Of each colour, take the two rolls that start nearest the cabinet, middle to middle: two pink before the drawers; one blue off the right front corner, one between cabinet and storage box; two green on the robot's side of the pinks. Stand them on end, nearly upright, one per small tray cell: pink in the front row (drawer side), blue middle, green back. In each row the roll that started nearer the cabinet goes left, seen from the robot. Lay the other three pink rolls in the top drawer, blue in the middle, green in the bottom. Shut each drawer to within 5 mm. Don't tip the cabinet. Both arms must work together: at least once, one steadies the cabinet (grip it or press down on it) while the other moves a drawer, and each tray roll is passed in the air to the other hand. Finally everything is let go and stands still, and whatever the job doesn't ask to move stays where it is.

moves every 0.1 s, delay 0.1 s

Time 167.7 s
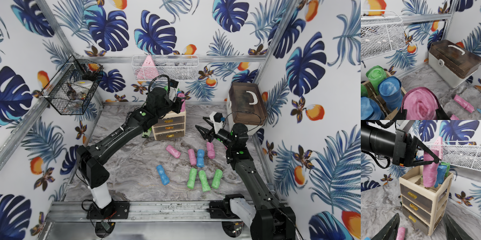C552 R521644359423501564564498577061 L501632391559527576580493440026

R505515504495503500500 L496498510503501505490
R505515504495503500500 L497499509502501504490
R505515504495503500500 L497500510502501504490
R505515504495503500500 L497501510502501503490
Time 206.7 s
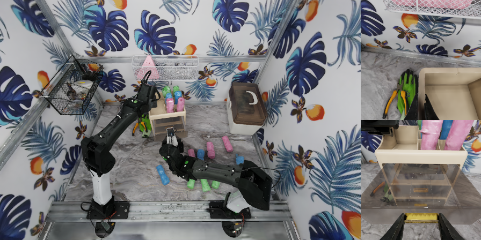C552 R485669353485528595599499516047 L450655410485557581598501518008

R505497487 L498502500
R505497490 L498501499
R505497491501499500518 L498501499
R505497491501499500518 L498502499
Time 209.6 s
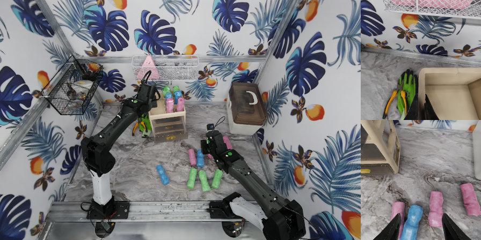C552 R539682355492569572599500511057 L450655410485557581598501518008

R521516498487493498500 L498501499
R524516498487493498500 L498501499
R533518501485495498500 L498501500
R524515498488495499500 L498501500
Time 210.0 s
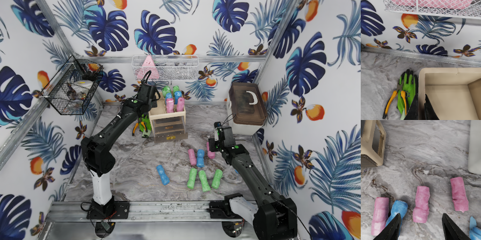C552 R550687357494578563599499511057 L450655410485557581598501518008

R521515498488493499500 L498501500
R523516499487493499500 L498501500
R530517502485494499500 L498501499
R523515499488495499500 L498501500
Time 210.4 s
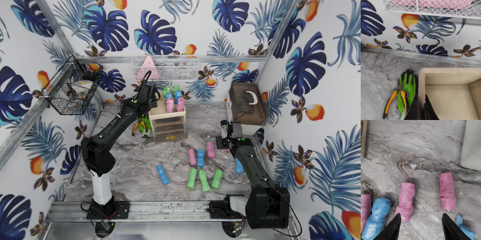C552 R560691361494585553599499512057 L450655409485557580598501518008

R518516497488495500500 L498501500
R516515496488495500500 L498501500
R517515499488496500500 L498501500
R516515497489497500500
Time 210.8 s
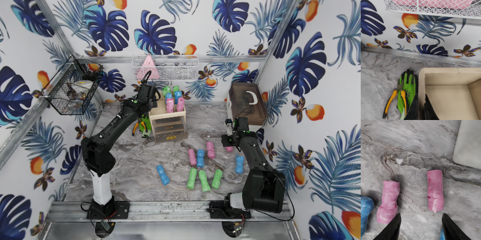C552 R569695364495589545599499514057 L450655409485557580598501518008

R511513494491497500500 L498501500
R506510493492497501500 L498501500
R504509493493497501500
R503508493493498502500
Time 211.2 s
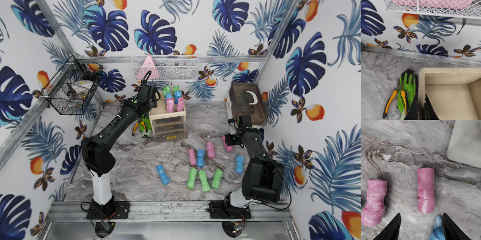C552 R573698365496592540599498516057 L450655409485557580598501518008

R502508493493498502500
R502508493493499502500
R502509493493499501500
R501508492493499502500
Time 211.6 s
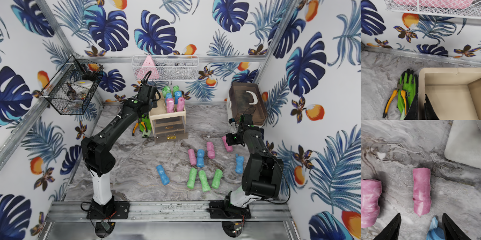C552 R575700366496593537599498516057 L450655409484557580598501519008

R500507491494499502500
R498505491495499502500
R496504490496499502500
R496503490496499502500
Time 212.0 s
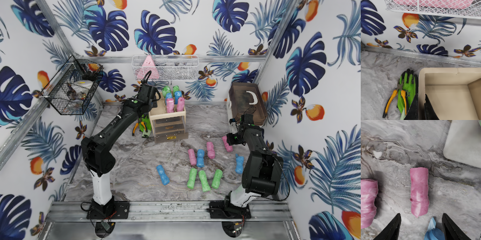C552 R576701366496593536599498516057 L451655409484557580598501519008

R496503490496499502500
R495504490496499502500
R496504490496500502500
R496504490496500502500
R496504490496500502500
R496503490496500502500
R496503490496500502500
R496503491496500502500
R496503492496500502500
R496503493497500502500
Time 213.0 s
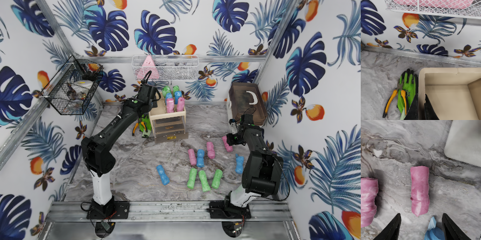C552 R576701365495594535599499517057 L451655409484557580598501519008

R496502493497500501500
R496502493497500501500
R497502493497500501500
R497502493497500501500
R497502493497500501500
R497502494497500501500
R497502494497500501500
R497502494497500501500
R497502494497500501500
R497502494497500501500
R497502494
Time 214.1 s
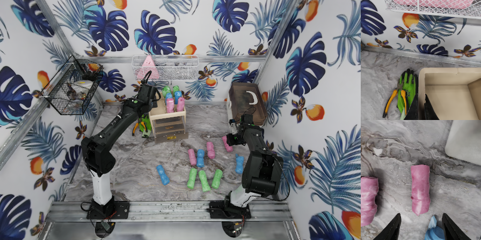C552 R576701365495594533599499517057 L451655409484557580598501519008

R498501496
R499501498
hold
hold
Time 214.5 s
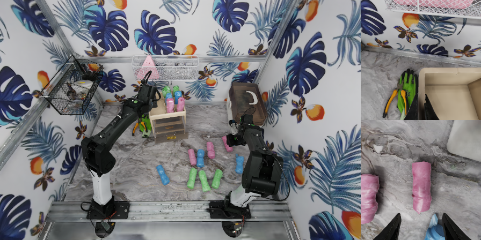C552 R576701364495595532599500517057 L451655409484557580598501519008

hold
R500506501
R499511502
R499523506500499501500
R500535509
R498541510
R497540511
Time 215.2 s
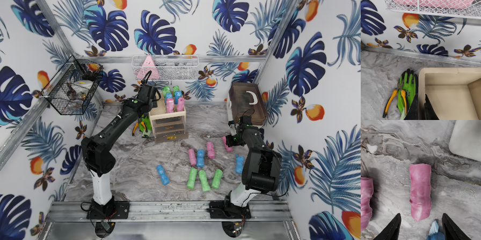C552 R576710365494595530599501517057 L451655409484557580598501519008

R497530512
R497524511503499500500
R498520508
R497519504
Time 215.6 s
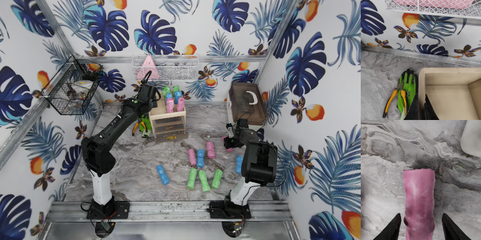C552 R576717369494595531598500518057 L451655409484557580598501519008

R497516501
R497514500
R497510499501500500460
R496508498500500501460
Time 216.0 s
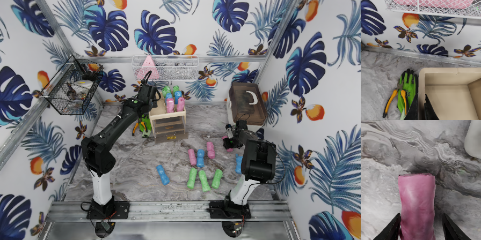C552 R576720370494594532598500518039 L451655409484557580598501519008

R497507497500500501462
R497506497499500501474
R496507497499500501474
R496507497499500501474
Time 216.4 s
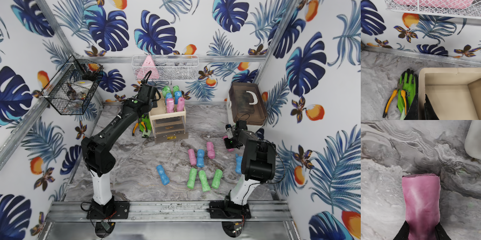C552 R576720370495594533598500518026 L451655409484557580598501519008

R497496495
R497485492
R495465489500497500490
R493446488502495500490
R484430493506487498490
R474426495508480497490
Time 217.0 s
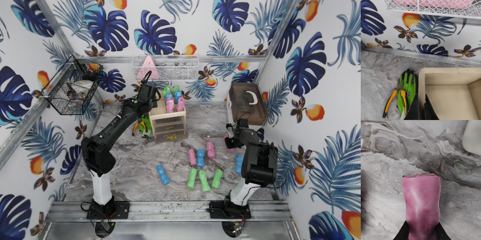C552 R575709367494594533598499520026 L451655409484557580598501519008

R462433493507474497490
R455441489505472497490
R452446488504471496490
R450446489505471496490
